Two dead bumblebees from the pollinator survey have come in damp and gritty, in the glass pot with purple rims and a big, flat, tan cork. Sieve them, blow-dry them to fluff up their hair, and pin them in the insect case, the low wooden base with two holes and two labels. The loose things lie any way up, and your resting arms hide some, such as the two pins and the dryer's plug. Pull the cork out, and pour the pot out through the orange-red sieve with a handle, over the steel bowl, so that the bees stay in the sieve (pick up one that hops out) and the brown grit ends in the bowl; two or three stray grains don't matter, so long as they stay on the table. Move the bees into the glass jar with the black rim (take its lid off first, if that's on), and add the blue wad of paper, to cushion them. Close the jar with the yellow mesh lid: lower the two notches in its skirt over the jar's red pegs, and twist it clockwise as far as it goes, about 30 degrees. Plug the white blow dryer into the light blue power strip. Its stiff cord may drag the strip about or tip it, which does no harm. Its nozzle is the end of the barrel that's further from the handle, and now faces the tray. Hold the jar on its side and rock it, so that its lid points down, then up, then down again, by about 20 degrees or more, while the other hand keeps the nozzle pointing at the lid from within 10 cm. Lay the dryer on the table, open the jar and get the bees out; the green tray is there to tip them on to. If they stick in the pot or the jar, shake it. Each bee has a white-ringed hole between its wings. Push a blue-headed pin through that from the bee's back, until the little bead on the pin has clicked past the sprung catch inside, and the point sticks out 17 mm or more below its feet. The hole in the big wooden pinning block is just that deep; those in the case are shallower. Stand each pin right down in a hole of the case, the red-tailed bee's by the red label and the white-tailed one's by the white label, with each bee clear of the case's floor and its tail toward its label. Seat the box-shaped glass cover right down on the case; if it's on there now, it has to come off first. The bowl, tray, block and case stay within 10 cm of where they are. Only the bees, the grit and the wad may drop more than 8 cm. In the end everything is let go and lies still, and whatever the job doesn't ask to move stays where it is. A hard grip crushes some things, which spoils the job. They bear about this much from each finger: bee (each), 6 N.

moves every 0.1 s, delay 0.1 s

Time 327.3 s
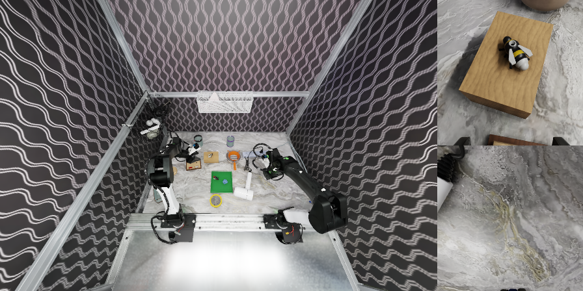C551 R577695345500597524596493526008 L462701386572564525533500406058

R471474524513506504493
R469475524513506503493
R460472527514505504493
R469474523513505504493
R470473524514506504493
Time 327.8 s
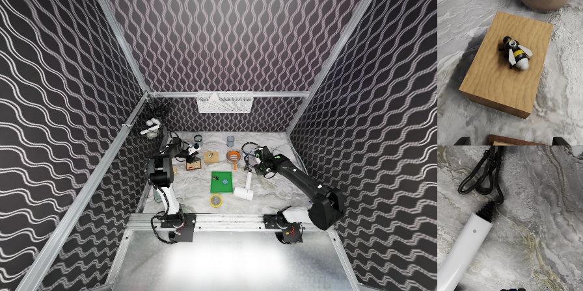C551 R564691351499594535597492524008 L462701386572564525533500406058

R468473524514506504493
R459471527515505504493
R468474523513504504493
R469474524513505505493
R467473524514505505493
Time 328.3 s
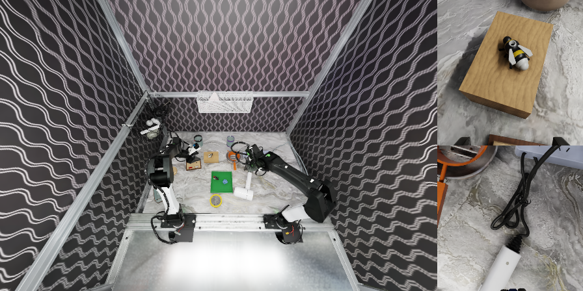C551 R552687358499590544597491521008 L462701386572564525533500406058

R458470527515505505493
R466473522513504505493
R467473522513505505493
R466473523514505505493
R457471526515504505493
